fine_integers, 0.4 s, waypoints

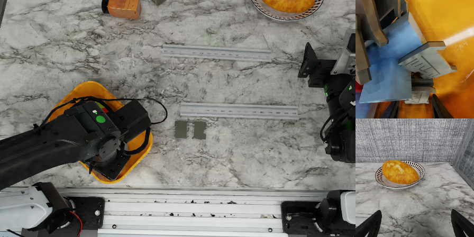R 369 -314 111, 98 -3 -18, -3 -100 0, 92. L 113 205 29, -6 22 -97, -51 -85 -17, 43. Camera 7 -6 712, 30 6 -95, 2 -100 -5
36878,-31361,11074,23951,-350,19972,9171,11287,20470,2944,-28330,7616,1668,4260

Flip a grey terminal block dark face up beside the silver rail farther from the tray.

35920,-28566,12210,25695,-142,19907,9180,11569,20113,3772,-28363,7526,1674,2264
